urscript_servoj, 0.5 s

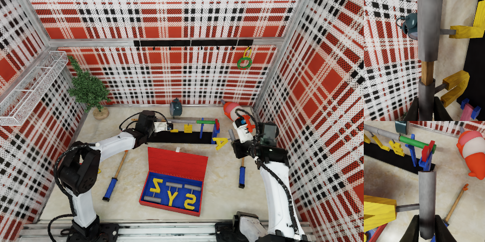R joints -10 62 61 -48 -21 -22, 298 -297 233, 66 25 -71, 34 -94 -1, 19. L joints -30 111 75 3 -18 76, 498 82 151, 85 -12 -51, -51 2 -86, 19. Camera -124 -61 882, 65 -1 -76, -1 -100 0
servoj([-0.1799, 1.0875, 1.0581, -0.8457, -0.3662, -0.3857]) # right
rq_move(201) # right
servoj([-0.5217, 1.9329, 1.3134, 0.0436, -0.3206, 1.3199]) # left
rq_move(200) # left

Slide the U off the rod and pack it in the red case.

rq_move(213) # right
servoj([-0.3172, 1.8197, 1.1590, 0.1029, -0.1590, 1.4375]) # left
rq_move(208) # left
